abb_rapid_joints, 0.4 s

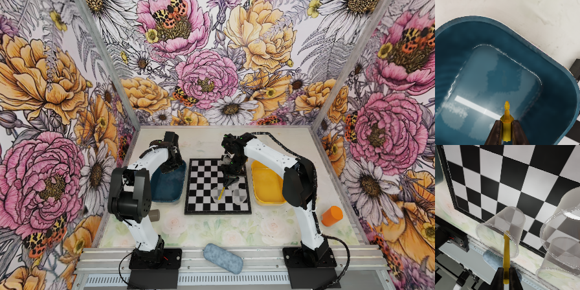R joints 39 125 111 -78 -31 23, 272 22 119, -34 38 -86, 18 -87 -45, 6. L joints -7 103 73 -46 -8 -35, 380 285 87, 26 11 -96, 49 -87 4, 11. Camera -126 68 879, 64 -1 -77, -1 -100 1
T_ROB_R: MoveAbsJ [38.6,125.2,110.8,-77.6,-30.8,22.6], vmax, fine, tool0;
T_ROB_R: g_MoveTo 6.3;
T_ROB_L: MoveAbsJ [-6.6,102.5,73.4,-46.4,-8.2,-35.1], vmax, fine, tool0;
T_ROB_L: g_MoveTo 11.4;

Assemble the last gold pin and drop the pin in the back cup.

T_ROB_R: MoveAbsJ [37.1,116.3,102.1,-70.1,-32.0,26.5], vmax, fine, tool0;
T_ROB_R: g_MoveTo 0.0;
T_ROB_L: MoveAbsJ [-6.4,92.2,63.2,-34.4,0.9,-14.3], vmax, fine, tool0;
T_ROB_L: g_MoveTo 0.0;
